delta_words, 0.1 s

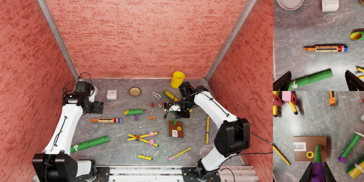R 258 745 410, -21 98 -1, 12 4 99, 16. L -244 678 413, 0 92 39, 100 0 0, 94. Camera 883, 1 77 63, 100 -1 0

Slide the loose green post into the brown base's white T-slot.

R left 24 up 15 away 20 tipaway 3 ccw 1 tipleft 3 close 16 L right 0 tipaway 0
